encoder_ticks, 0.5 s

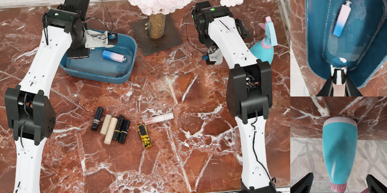R joints 9 137 121 -82 54 -80, 456 -371 116, 4 -81 -58, 100 5 -1, 87. L joints -18 138 135 -71 -2 73, 503 142 110, 27 -5 -96, -96 2 -27, 21. Camera -128 3 1149, 40 -3 -92, -9 -100 0
2150,3606,3419,1115,2666,1140,87,1841,3622,3583,1236,2022,2879,21

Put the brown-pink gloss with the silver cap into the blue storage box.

2150,3606,3419,1115,2666,1140,88,1866,3693,3566,1348,2062,2996,0
